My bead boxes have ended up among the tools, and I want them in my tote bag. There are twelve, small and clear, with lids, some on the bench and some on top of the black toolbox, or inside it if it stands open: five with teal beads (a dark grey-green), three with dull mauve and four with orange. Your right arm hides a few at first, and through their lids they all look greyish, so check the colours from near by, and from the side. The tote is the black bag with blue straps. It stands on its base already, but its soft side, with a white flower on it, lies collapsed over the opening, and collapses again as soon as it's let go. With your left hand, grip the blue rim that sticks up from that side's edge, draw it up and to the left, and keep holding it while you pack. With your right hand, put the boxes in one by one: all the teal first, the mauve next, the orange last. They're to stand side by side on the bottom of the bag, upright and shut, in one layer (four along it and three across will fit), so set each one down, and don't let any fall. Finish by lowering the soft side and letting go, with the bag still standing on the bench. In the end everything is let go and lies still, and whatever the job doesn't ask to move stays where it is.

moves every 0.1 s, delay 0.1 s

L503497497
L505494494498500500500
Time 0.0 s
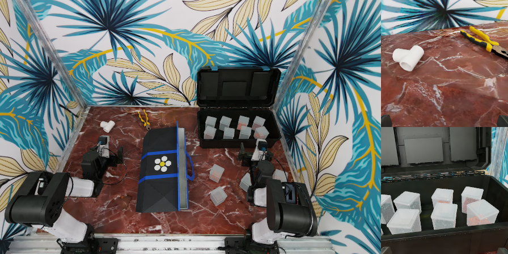C551 R569687373509510599599505490092 L407699379502532595599509495092

L510487488497499500500
L515481483495498499500
L518481479493498499500
L516487476490496499500
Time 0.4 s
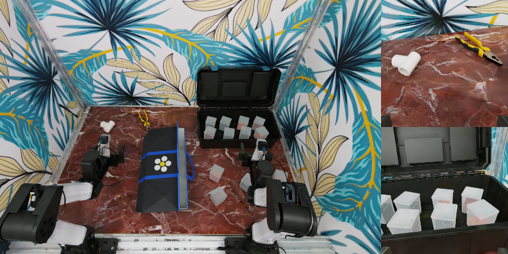C551 R569687373509510599599505490092 L412692376504531595599509493092

L514490476488495499500
L514488477488495499500
L513485478488494499460
L513484476488494500460
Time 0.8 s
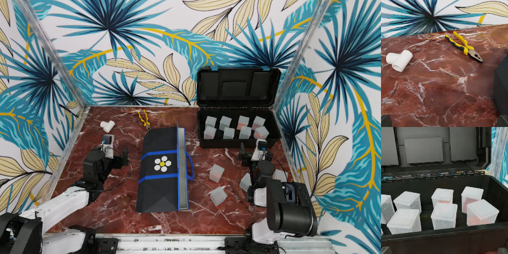C551 R569687373509510599599505490092 L418686370505536593599508492092

L514484474487494500466
L513483473487493500487
L513481472487493501493
L512480470488492501500
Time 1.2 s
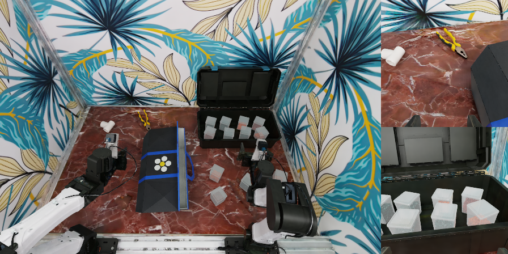C551 R569687373509510599599505490092 L426678363505543590599506492041

L512479469488492501500
L510478468488491501500
L509477468489491502500
L509477469489491502500
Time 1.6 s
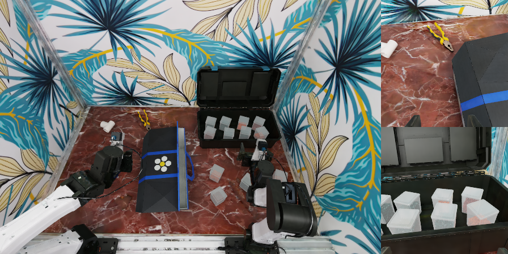C551 R569687373509510599599505490092 L437668354505552585600503492041

L509481469488491503500
L508481469488490503500
L510482469489490503500
L510484469489490504500
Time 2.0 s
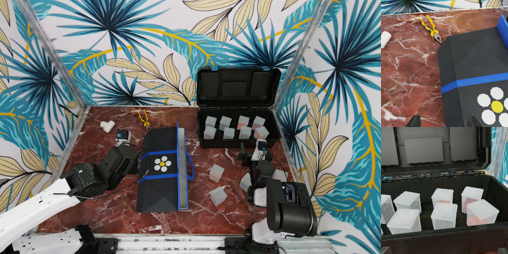C551 R569687373509510599599505490092 L446659345505560580600501493041

L502491476492491504500
L504496478492491505500
L509498478492491504500
L518496478492493504500
